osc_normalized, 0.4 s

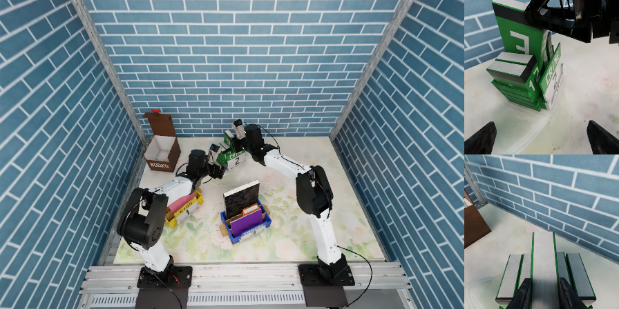R 563 40 198, 75 52 -41, 57 -82 -1, 26. L 449 114 152, 73 -49 -47, -55 -83 0, 91. Camera -130 60 895, 65 -1 -76, -1 -100 1

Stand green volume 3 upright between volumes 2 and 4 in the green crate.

[-0.007, -0.007, -0.061, -0.017, 0.029, -0.015, 1.00, 0.000, 0.000, 0.000, 0.000, 0.000, 0.000, -0.97]
